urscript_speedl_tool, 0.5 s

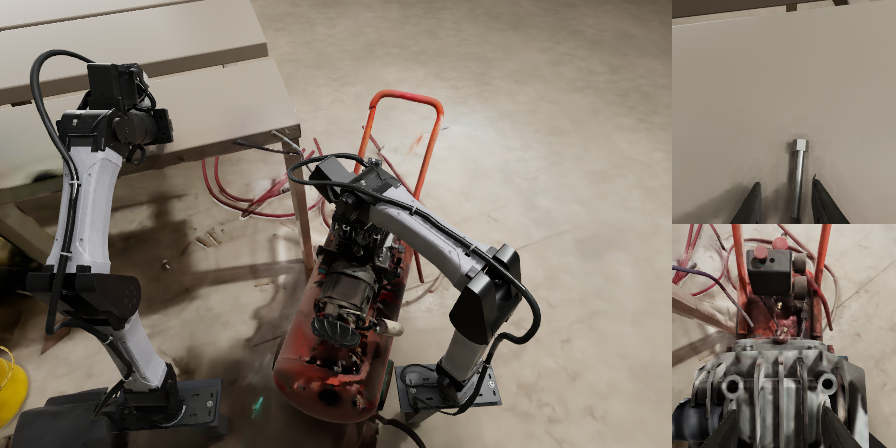R 64 689 487, 18 84 51, 95 -2 -31, 51. L -378 543 614, -11 64 76, 99 0 14, 30. Camera 1363, 0 83 56, 100 0 0

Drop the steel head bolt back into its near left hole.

speedl(in_tool([0.000, 0.000, 0.000, 0.00, 0.00, 0.00]), a=5) # right
rq_move(111) # right
speedl(in_tool([-0.010, 0.000, 0.008, -0.01, -0.03, 0.00]), a=5) # left
rq_move(173) # left
